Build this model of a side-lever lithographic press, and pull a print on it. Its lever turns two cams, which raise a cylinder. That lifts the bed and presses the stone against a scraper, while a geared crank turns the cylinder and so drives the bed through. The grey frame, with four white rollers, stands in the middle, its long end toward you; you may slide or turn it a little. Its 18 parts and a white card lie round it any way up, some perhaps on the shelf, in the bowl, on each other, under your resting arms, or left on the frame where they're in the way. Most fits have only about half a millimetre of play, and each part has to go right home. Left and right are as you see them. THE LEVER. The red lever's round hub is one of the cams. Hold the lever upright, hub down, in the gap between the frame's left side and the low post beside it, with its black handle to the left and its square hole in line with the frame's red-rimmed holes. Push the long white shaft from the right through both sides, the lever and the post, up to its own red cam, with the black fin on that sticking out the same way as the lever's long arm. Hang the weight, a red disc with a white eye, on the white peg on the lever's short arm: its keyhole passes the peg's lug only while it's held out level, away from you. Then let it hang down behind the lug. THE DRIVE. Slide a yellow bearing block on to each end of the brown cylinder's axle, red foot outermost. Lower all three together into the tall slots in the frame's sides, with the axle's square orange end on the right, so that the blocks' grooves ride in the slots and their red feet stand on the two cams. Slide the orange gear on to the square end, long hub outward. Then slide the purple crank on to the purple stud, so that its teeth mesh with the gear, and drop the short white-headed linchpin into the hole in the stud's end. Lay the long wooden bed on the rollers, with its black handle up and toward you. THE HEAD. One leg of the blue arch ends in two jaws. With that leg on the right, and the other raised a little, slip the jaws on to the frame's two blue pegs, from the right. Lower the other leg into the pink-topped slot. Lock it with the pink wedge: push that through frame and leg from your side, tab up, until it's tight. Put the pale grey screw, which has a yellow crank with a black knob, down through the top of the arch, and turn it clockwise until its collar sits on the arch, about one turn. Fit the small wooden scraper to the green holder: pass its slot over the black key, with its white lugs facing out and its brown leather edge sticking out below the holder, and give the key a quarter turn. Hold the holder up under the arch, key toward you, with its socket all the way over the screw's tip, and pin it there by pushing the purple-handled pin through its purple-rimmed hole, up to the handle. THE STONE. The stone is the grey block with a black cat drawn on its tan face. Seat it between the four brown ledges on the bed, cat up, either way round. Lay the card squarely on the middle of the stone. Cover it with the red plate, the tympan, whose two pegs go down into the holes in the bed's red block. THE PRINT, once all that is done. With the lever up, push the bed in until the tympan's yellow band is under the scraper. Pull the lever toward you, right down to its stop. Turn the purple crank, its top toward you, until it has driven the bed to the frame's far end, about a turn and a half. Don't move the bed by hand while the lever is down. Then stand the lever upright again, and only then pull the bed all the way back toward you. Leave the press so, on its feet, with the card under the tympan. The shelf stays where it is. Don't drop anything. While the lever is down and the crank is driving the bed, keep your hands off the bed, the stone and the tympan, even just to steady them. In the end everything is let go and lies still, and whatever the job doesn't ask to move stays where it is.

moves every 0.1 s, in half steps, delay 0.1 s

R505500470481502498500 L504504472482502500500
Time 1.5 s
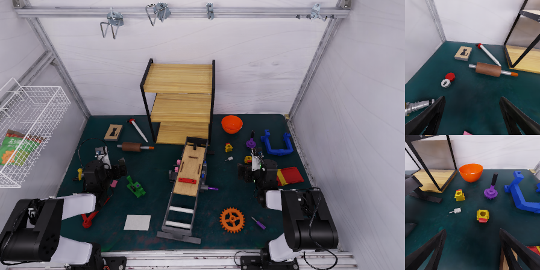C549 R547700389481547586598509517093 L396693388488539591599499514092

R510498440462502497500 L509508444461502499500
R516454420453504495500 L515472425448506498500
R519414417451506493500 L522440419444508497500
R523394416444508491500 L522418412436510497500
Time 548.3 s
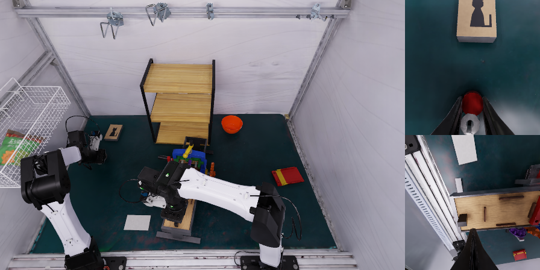C549 R474681324498600500524500597000 L371715409504583556600499494033

R499504502 L504502499
L504502499
L504502499
L503504497
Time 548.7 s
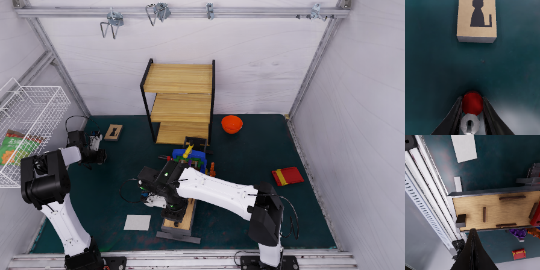C549 R474682324499600500523500597000 L371715409504583556600499494033

L501502498
hold
L501502498
R485498539521482501500 L503496497500500498490
R469496577540462505500 L505490497499498496490
R454490618562444502500 L521466501505494485490
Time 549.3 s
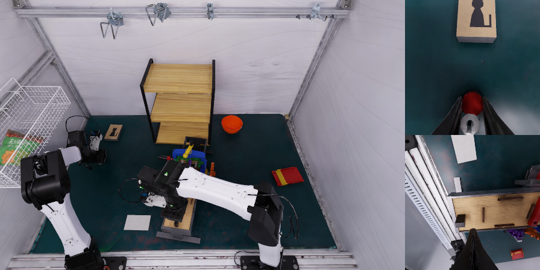C549 R473681327498600505517495598000 L371715410504583556600499494033

R444484647576436500500 L535442508512488474490
R440476662585436492500 L571414512526484453490
R439470667589440485500 L596388516537482438490
R442470656584450480500 L612376521544482426490
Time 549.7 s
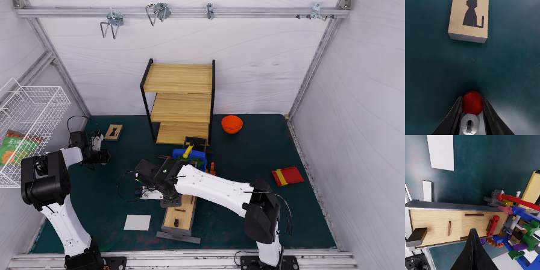C549 R466681347494593537486463592000 L382714406517581557598479501034

R447470642577460478500 L616362536551480420490
R460478610557474482500 L613358543550484416490
R470484583542484486500 L614352549550488414490
R480484554527492494500 L612354547545496413490
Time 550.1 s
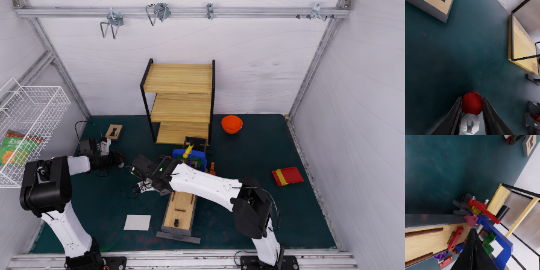C549 R460681363496580560464443574000 L403711403542566563580440510034

R486482534520498499500 L615358543541502412490
R489482521515500503500 L618366538533510412490
R492484516511502504500 L620380531524516412490
R491488514509502504500 L621408525511524417490
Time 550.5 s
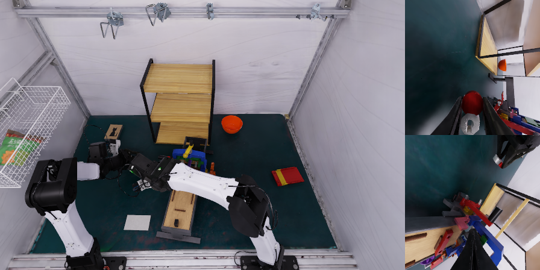C549 R460680366496577564461440570000 L426706403569539561541410511034

R491488513508502506500 L621424516504530423490
R492492510507502504500 L609434517503530436490
R496496507 L598434522508528447490
R499500504 L573426532518520463490
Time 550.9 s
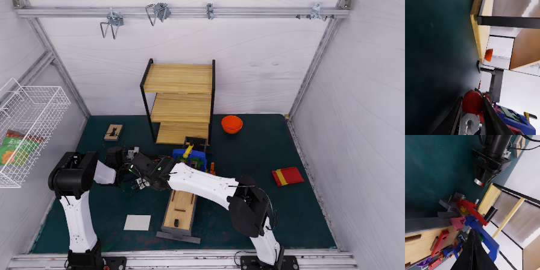C549 R459678367495575566463437568000 L444709401585523547515403521034

L556442528517512475490
R502504500 L538452520515506486490
R501506498 L526460516515500492490
R503506497 L512462518516498496490
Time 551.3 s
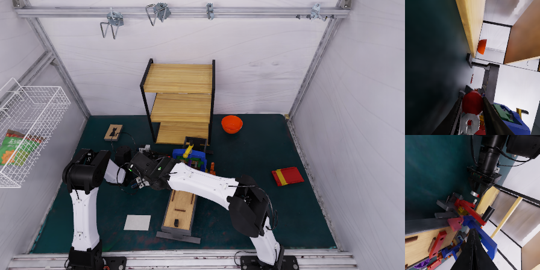C549 R458678368495574567464436568000 L453707402590515541507402519034

R503506497 L503464522516496498490
R503506497 L494464526516494498490
R503506497 L492464527516494498490
R501504498 L492464527516494498490
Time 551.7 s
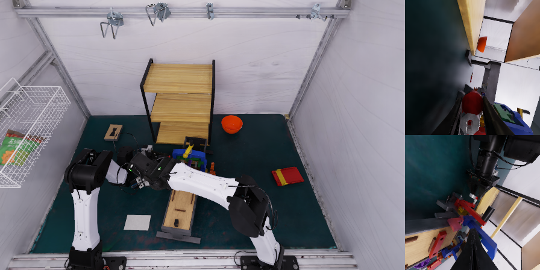C549 R458678367495574567464436568000 L454707401591514540507402520034

R501504498 L492464527516494498490
L491464525518494500490
L491466525516494500490
L493466522516494500490
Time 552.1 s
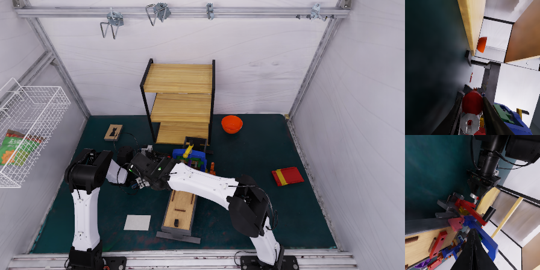C549 R459679367495574567463437568000 L454707401591514540506402520034

L496468519516496500490
L497470515514496499490
L499482502508500500490
L499492496
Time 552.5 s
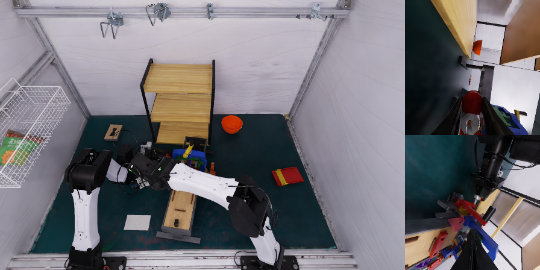C549 R459679367495574567463437568000 L454704405589511543506401514034

L499494494
L499496494
L499496494
L499496494
L501496494
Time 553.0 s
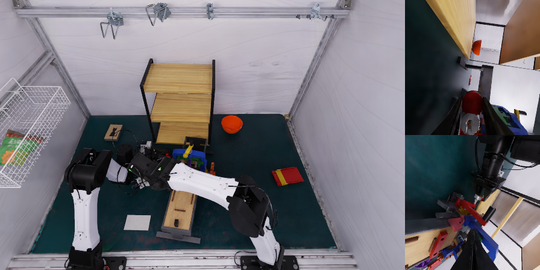C549 R459679367495574567463437568000 L454703405589511543506401513034

L501500494
L501504494
L501506496
L501506498
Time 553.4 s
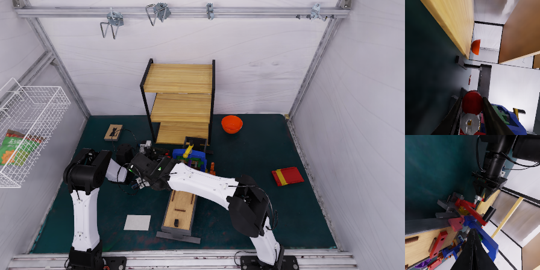C549 R459679367495574567463437568000 L454703404590511543506401512034

L500504498
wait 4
L504500501
L509500502
L513500501
L516500500
L513500501
L513500501
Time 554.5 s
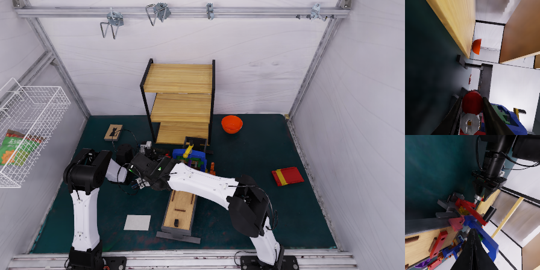C549 R459679367495574567463437568000 L454703404590511542506401513034

L509500504
L507498504
L507498504
L505498503
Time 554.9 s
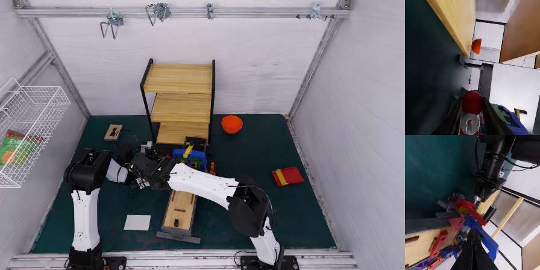C549 R459679367495574567463437568000 L455703404590512543506401513034

L505498503
L504498501
L504498501
hold
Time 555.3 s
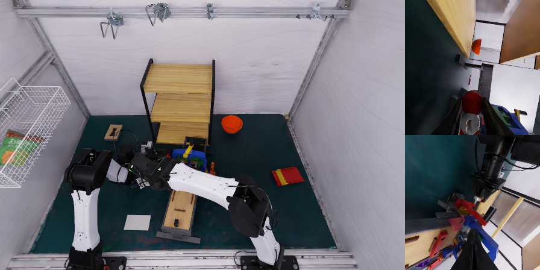C549 R459679367495574567463437568000 L456703404590512543506401514034

hold
L495500503
L495500503
L495500503
hold
L506500499
L514502497
L516502496
L518502498
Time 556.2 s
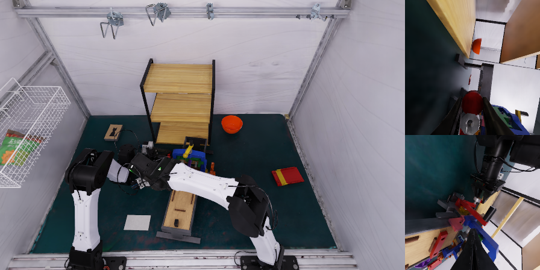C549 R459679367495574567463437568000 L457703404590512543506401513034

L520504497
L519504495500500498490
L516504496
L512504497
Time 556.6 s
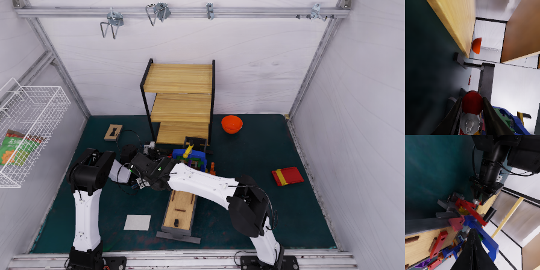C549 R459679367495574567463437568000 L459703403589512543506401514034

L507504496
L505504497
L505504497
L505504497
L503504497
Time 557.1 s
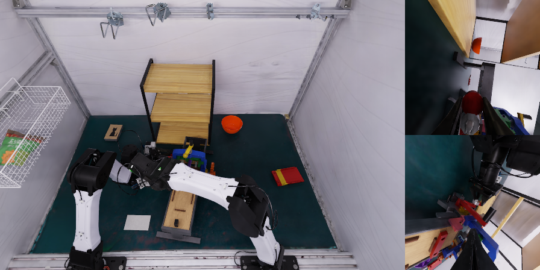C549 R459679367495574567463437568000 L460703403590511543506401514034

L503504497
L501504498
L500506498
L500506498
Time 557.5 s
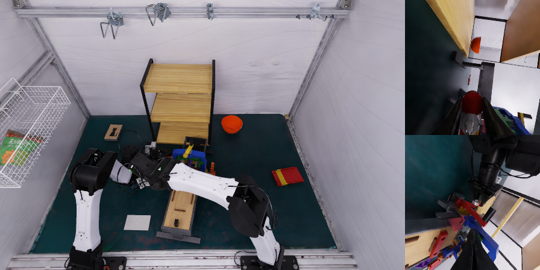C549 R459679367495574567463437568000 L460703403590510543505401513034

L500506498
L500504498
L500504498
L501516496487504505490
L502528491476508510490
